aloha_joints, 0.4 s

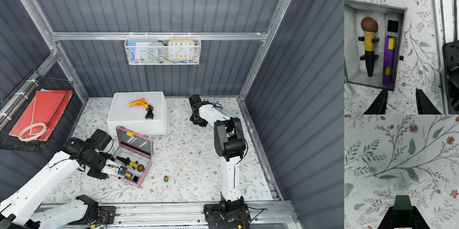R joints 14 123 95 -45 17 42, 473 -240 56, 34 -21 -91, -52 -85 0, 21. L joints -25 62 56 -79 3 81, 145 222 145, 6 -11 -99, -95 28 -9, 38. Camera -133 -60 867, 64 0 -77, -2 -100 -1
[-0.444, 1.083, 0.978, -1.381, 0.053, 1.417, 0.43, 0.238, 2.149, 1.657, -0.787, 0.304, 0.738, 0.23]

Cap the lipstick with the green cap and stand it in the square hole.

[-0.568, 1.119, 1.076, -1.259, 0.243, 1.273, 0.44, 0.250, 2.051, 1.696, -0.847, 0.185, 0.795, 0.15]
